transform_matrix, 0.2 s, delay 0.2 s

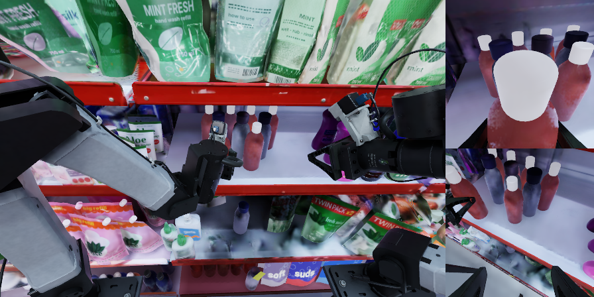R 197 -201 552, 74 36 -57, 45 -89 0, 70. L 307 26 471, 94 -26 -21, -27 -96 -5, 60. Camera -116 53 831, 76 -6 -64, -6 -100 3
right matrix: 0.509 0.447 0.735 0.197 0.259 -0.895 0.365 -0.201 0.821 0.005 -0.571 0.552; gripper: 0.070
left matrix: 0.190 -0.272 0.943 0.307 -0.105 -0.961 -0.256 0.026 0.976 -0.050 -0.211 0.471; gripper: 0.060

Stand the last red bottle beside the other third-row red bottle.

right matrix: 0.508 0.447 0.736 0.197 0.258 -0.894 0.365 -0.201 0.822 0.004 -0.570 0.552; gripper: 0.069
left matrix: 0.247 -0.374 0.894 0.370 -0.098 -0.927 -0.361 -0.013 0.964 0.001 -0.266 0.458; gripper: 0.048
